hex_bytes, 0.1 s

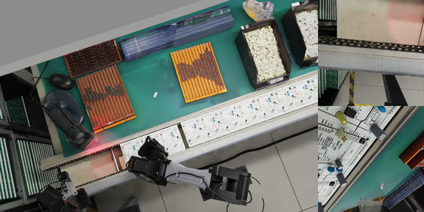R -37 1268 101, -14 73 67, -76 -52 40, 23. L -304 1233 -113, -7 99 15, 91 0 42, 30. Camera 1337, 0 98 19, 100 0 0

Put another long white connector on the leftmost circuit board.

85A8337C87F27F45D0CD7800800800800800800AC4
